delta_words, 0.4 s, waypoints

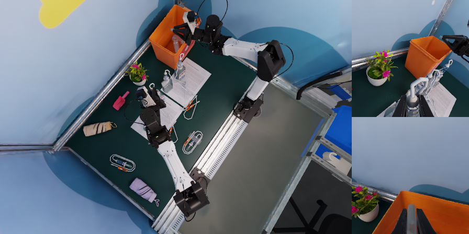R 0 652 565, -96 4 27, 27 -1 96, 10. L -109 662 246, -10 23 97, 92 -34 17, 17. Camera 941, 0 98 18, 100 0 0

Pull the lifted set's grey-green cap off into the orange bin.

R left 15 down 6 away 36 tipnear 1 cw 1 tipright 1 close 5 L right 1 down 16 away 14 tipaway 1 cw 3 tipleft 7 close 17
